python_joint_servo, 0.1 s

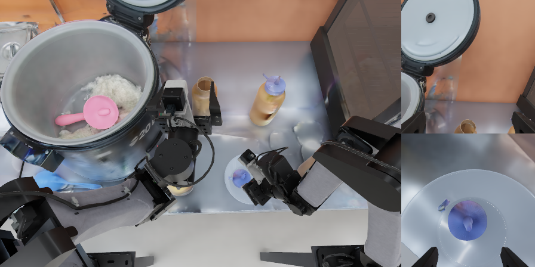R joints 40 124 25 37 0 0, 228 -108 70, 36 31 -88, 65 -76 -1, 67. L joints -52 92 32 65 -46 -7, 341 75 411, 99 -11 6, -12 -98 16, 92. Camera 36 70 885, 40 -3 -92, -3 -100 2
right.servo_j([0.702, 2.160, 0.444, 0.652, -0.003, -0.007])
right.gripper.move(0.067)
left.servo_j([-0.913, 1.606, 0.555, 1.140, -0.799, -0.116])
left.gripper.move(0.092)

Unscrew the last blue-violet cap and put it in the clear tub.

right.servo_j([0.682, 1.965, 0.418, 0.482, 0.013, 0.010])
right.gripper.move(0.092)
